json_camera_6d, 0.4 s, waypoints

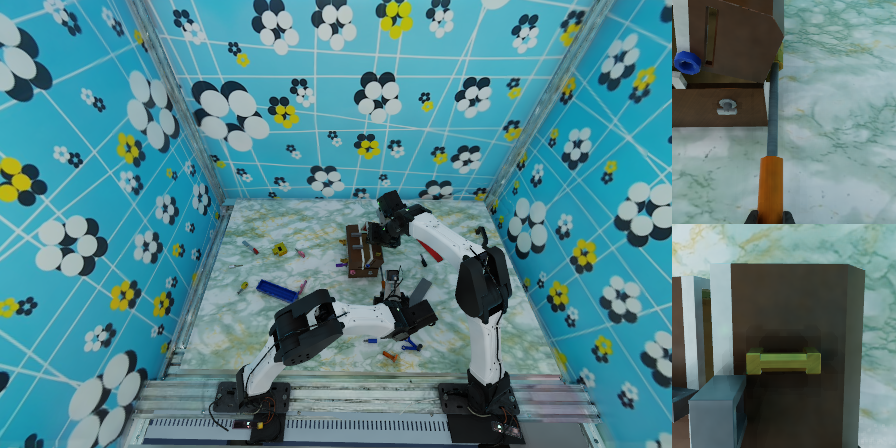R 134 61 953, -32 33 89, 95 17 27, 51. L 157 217 879, -3 -29 96, 100 -1 3, 12. Camera 883, -1 -64 -77
{"right": {"position": [0.134, 0.061, 0.953], "rotation": [0.064, -0.928, 0.368, 0.946, 0.173, 0.272], "gripper": 0.051}, "left": {"position": [0.157, 0.217, 0.879], "rotation": [-0.001, -0.958, -0.287, 0.999, -0.011, 0.031], "gripper": 0.012}}

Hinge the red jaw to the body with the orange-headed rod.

{"right": {"position": [0.135, 0.061, 0.954], "rotation": [0.059, -0.925, 0.375, 0.945, 0.173, 0.277], "gripper": 0.011}, "left": {"position": [0.156, 0.197, 0.895], "rotation": [-0.013, -0.953, -0.303, 0.999, -0.023, 0.030], "gripper": 0.000}}
